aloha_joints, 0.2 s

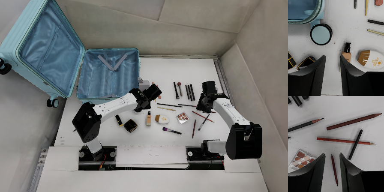R joints 2 74 45 -39 11 24, 254 -315 80, 37 -17 -91, -41 -91 0, 29. L joints -53 97 76 -47 -27 -49, 263 46 126, 56 2 -83, 2 -100 -1, 28. Camera -168 40 965, 51 0 -86, -1 -100 0
[-0.932, 1.696, 1.320, -0.824, -0.472, -0.851, 0.29, 0.035, 1.297, 0.790, -0.681, 0.188, 0.427, 0.30]

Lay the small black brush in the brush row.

[-0.920, 1.476, 1.164, -0.798, -0.492, -0.763, 0.30, -0.030, 1.168, 0.699, -0.737, 0.230, 0.513, 0.30]
